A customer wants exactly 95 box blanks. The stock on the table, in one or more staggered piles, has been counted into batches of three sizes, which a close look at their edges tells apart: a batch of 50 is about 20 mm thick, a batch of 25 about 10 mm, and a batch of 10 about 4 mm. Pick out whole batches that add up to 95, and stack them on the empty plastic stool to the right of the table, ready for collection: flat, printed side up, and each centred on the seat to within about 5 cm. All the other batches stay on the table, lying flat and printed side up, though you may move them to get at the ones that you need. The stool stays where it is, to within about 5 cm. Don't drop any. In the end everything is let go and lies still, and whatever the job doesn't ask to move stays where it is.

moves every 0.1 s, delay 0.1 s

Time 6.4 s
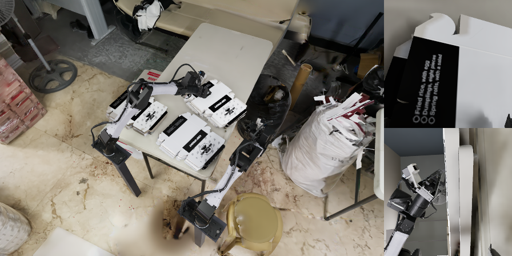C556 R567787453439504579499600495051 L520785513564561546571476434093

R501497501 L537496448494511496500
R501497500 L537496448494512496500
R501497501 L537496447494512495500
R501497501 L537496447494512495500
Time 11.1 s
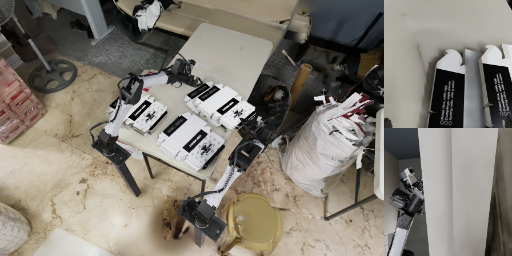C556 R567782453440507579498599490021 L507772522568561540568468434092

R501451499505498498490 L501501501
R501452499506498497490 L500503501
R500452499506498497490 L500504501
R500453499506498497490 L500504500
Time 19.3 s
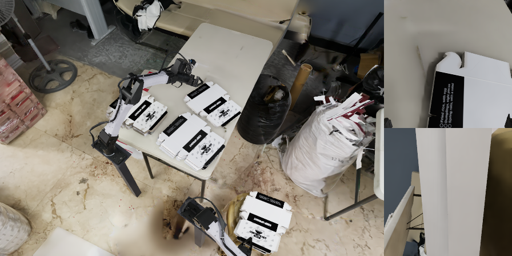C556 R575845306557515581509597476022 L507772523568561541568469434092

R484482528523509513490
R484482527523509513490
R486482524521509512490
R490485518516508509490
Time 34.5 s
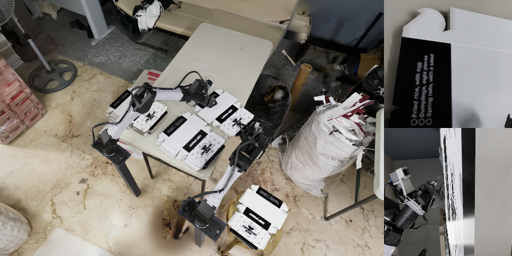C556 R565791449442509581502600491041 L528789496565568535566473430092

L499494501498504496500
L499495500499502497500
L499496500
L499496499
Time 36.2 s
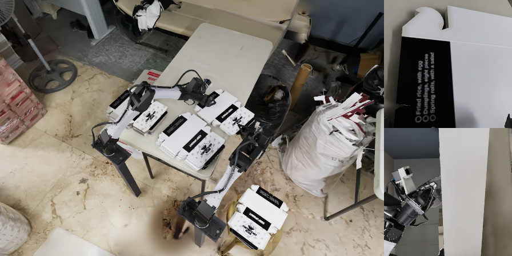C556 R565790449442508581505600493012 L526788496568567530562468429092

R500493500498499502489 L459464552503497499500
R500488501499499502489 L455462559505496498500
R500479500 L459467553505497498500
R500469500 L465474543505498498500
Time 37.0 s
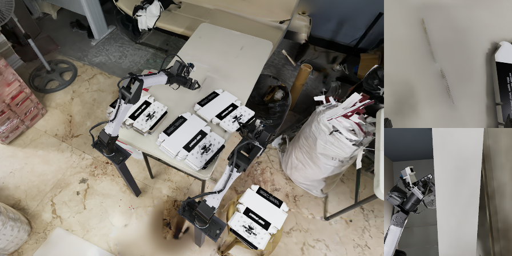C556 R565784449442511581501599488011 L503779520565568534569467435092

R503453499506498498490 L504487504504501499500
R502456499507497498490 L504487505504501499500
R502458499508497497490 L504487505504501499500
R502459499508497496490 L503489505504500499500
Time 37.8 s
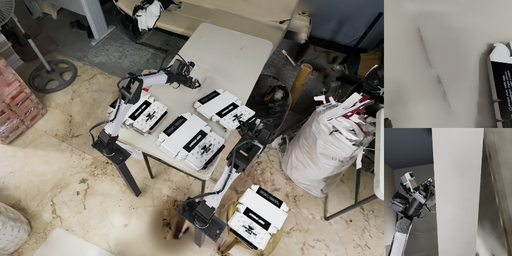C556 R565781450445512582497599483011 L504776520566566535567469433092

R499468497509494496490 L500498502
R496476497508493497490 L500498502
R495485498505494498490 L501498501
R495493499503495499490
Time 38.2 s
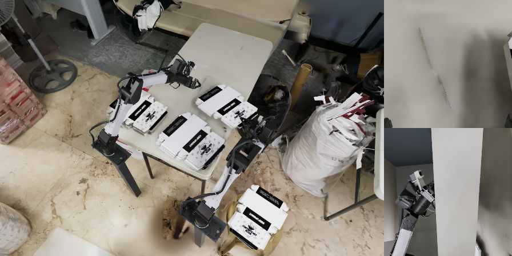C556 R566774449444509582501599489011 L504776521566566535567469433092

R498496501502497499490
R500498503
R502500503
R501504503
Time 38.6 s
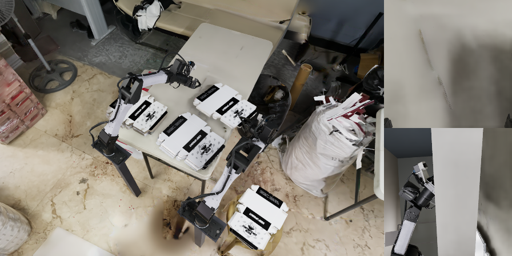C556 R565771449440507580501600492011 L504776521566566536567469433092

R501505502
R501505502
R502505501
R502505501
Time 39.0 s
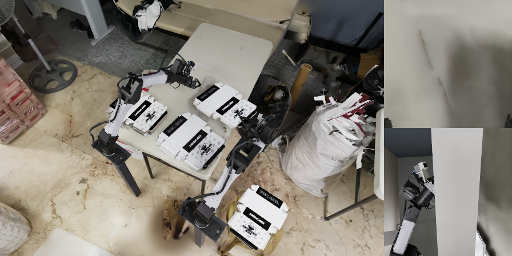C556 R565771449440507580502600492011 L504776521566566536567469433092

R501504501
R501504501
R500504500
R500503500
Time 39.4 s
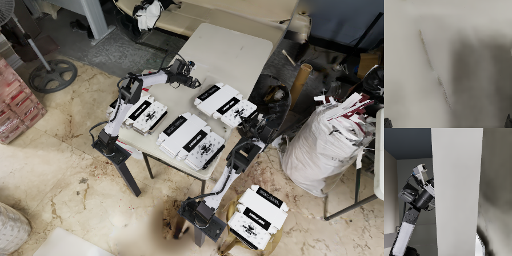C556 R566771449441508581502600492011 L504776521566566536567469433092

R500503500
R500503500
R511502487499503500490
R522502474499506500490
R536500452499512500490
R547498432498516500490
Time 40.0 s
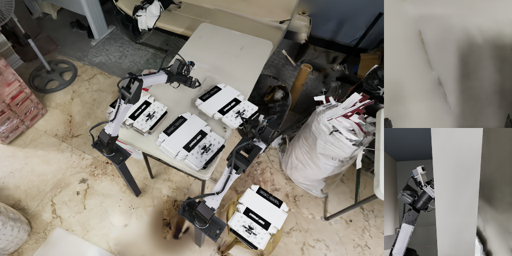C556 R568772447443509582502600491011 L504776521566566536567469433092

R549493420498518499490
R545488418500518497490
R532488417501516496490
R520491417501514497490
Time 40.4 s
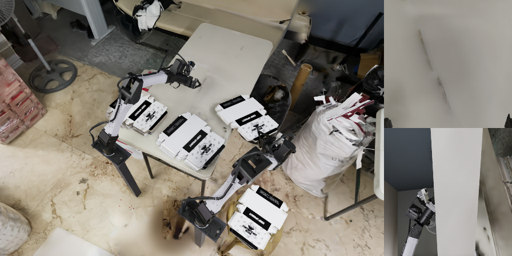C556 R589771422466513593499599486011 L504776521566566536567469433092

R508495416500512499490
R503497415501512500490
R496496414502512499490
R492495414503512499490
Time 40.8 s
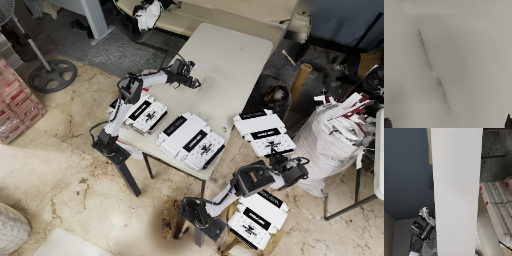C556 R600770394489518598497598482011 L504776521566566536567469433092

R483493414503512499490
R476492417505512497490
R467493420506512496490
R462494424508512495490
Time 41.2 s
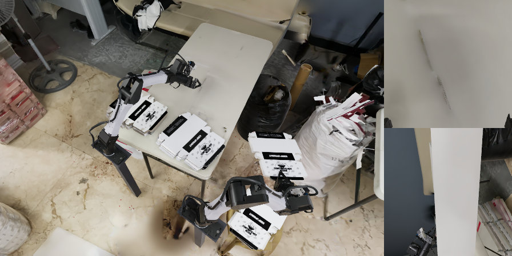C556 R603769362515527595490596474011 L504776521566566536567469433092

R454502430511512495490
R451509436512513493490
R449523447514513491490
R450532456515514490490
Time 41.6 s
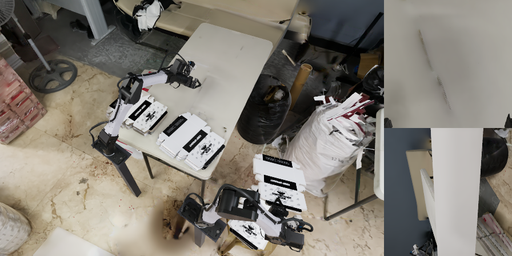C556 R594774333534536587483593468012 L504776521566566536567469433092

R454546471518513490490
R457558482521513492490
R461561496522511494490
R466558505522511495490
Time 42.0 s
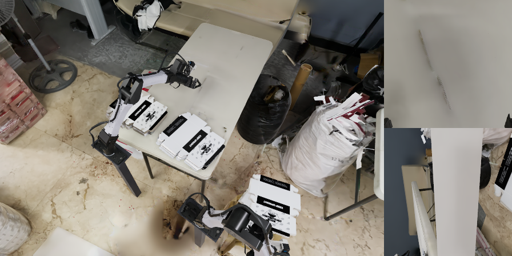C556 R583793315546535582487593467011 L504776521566566536567469433092

R474553510521512495490
R481549510521513495490
R485542511522513497490
R484537515524513499490
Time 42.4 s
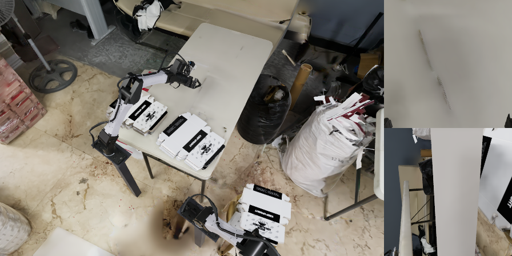C556 R577818311549533581492594467012 L504776521566566536567469433092

R483530521525512501490
R482524524525512502490
R482515525525513503490
R482508526525513504490
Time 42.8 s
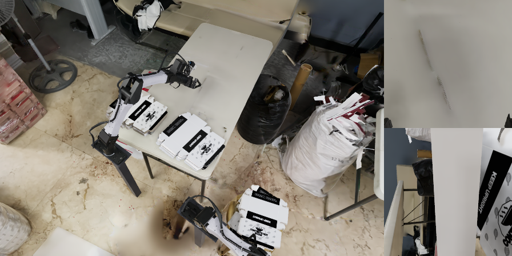C556 R577834308550530581497594467012 L504776521566566536567469433092

R482498527525513505490
R482493527523511505490
R481489527521510505490
R481489527521510506490
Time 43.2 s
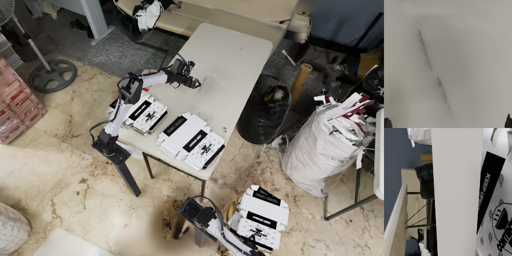C556 R577838308552526581497596471012 L504776521566566536567469433092

R481489527521510506490
R481489527521510506490
R482488526520510506490
R486487522518509505490
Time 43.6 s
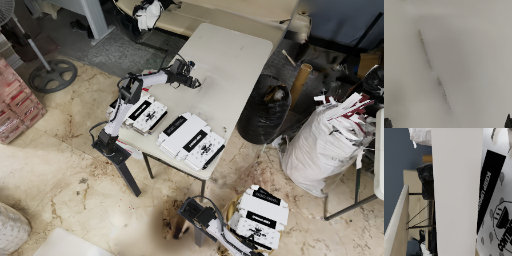C556 R576838310554524581497596474012 L504776521566566536567469433092

R492487516515507504490
R499490507509506501490
R504493500504505498490
R504495498502503498490
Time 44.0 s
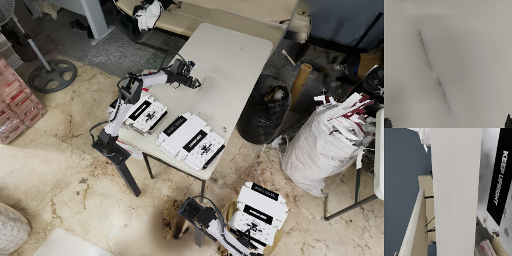C556 R572836315556517581490599487012 L504776521566566536567469433092

R503497499
R502498499
R501498499
R501498499
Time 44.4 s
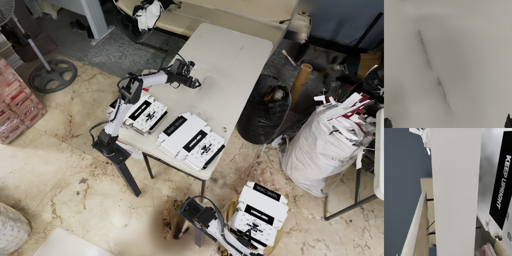C556 R573835315558515580491599488012 L504776521566566536567469433092

R502499499
R502499499
R502499499
R502499498
R502499498
R502499499
R502499499
R502507499
R502515498
R501522499
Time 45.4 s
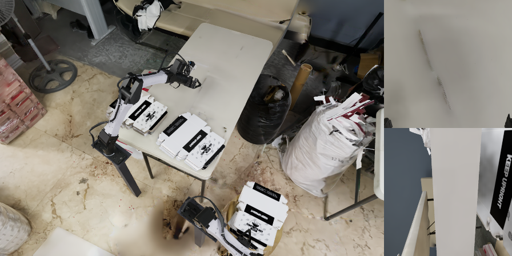C556 R573836315558515580491599488012 L504776521566566536567469433092

R499524501
R500521501
R499518501
R500516500496500502514
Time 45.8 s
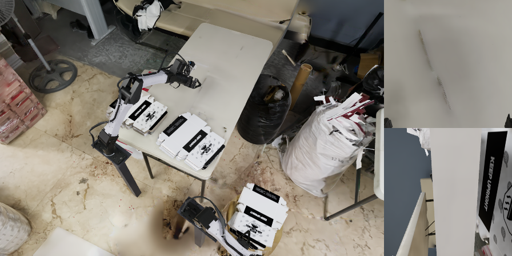C556 R573842315558515580490599489012 L504776521566566536567469433092

R500516499493500504512
R498515501489499512524
R496516503485496520515
R496518503481496529521
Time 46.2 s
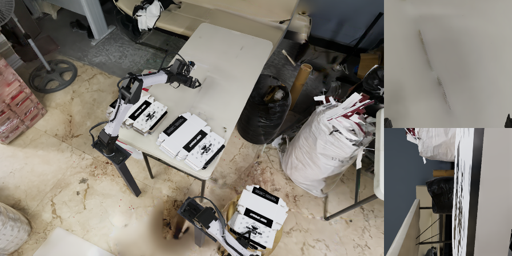C556 R574845314564517575496598482035 L504776521566566536567469433092

R497523503477497534514
R494529501475499537514
R492533497474501537508
R487532482477502529500
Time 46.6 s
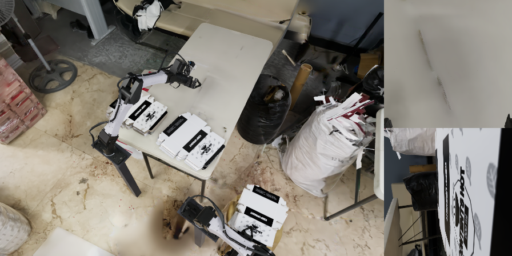C556 R575844318556539573480592466058 L504775521566566536567469433092

R484528468480503521500
R481525456481502514500
R480524450480500509500
R483522452478496505500
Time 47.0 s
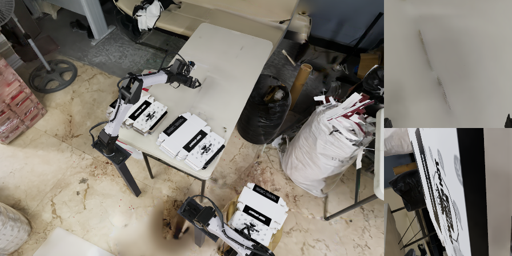C556 R568846316550549571461586468060 L504775521566566536567469433092

R486520456478494502500
R490519467479493503500
R493521474480492504500
R492524479481492507500
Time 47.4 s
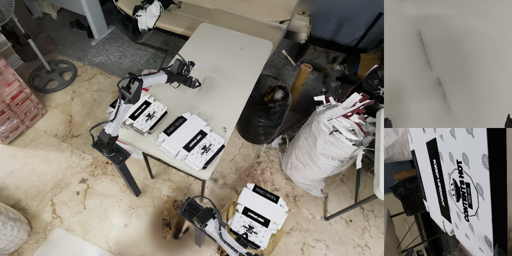C556 R566845309554549568464587466061 L504775521566566536567469433092

R492525480482493508500
R492525480482493509500
R492525480483493510500
R490525481484494511500
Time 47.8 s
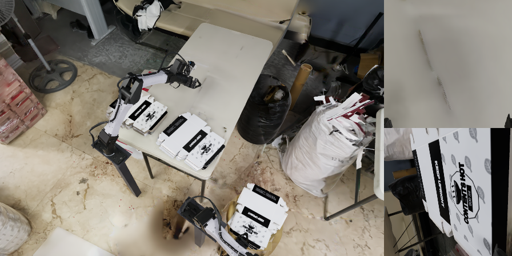C556 R567845308554549568466587464061 L504775521566566536567469433092

R488523485486494511500
R486521491488495511500
R486518494490496511500
R487515496492496510500
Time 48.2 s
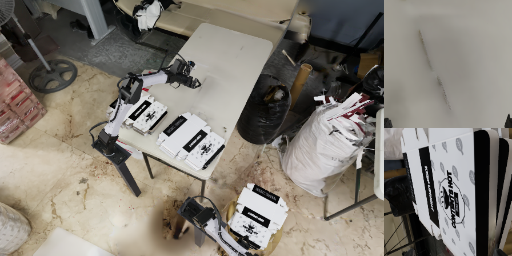C556 R567848305552555565466583457061 L504775521566566536567469433092

R488512498495497509500
R490510499496498507500
R493508499497498505500
R495505500498499504500
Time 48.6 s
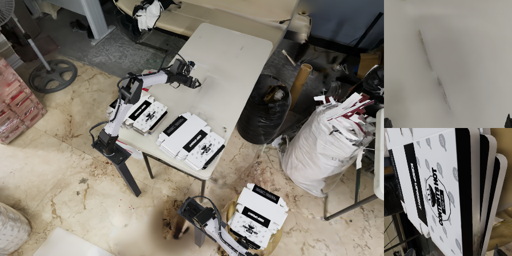C556 R565850304548561563463579452061 L504775521566566536567469433092

R497503501
R498501501
R499500502
R500499502
